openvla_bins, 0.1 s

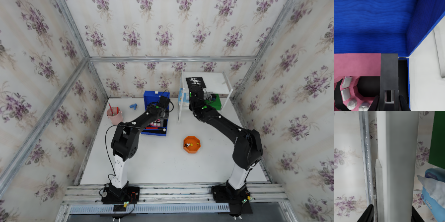R 182 -141 837, 21 -65 74, -3 75 66, 40. L -35 25 970, 5 7 100, 100 8 -5, 21. Camera 882, 1 -63 -77

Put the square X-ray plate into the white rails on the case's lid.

128 130 130 128 127 128 110 128 128 128 128 128 128 0
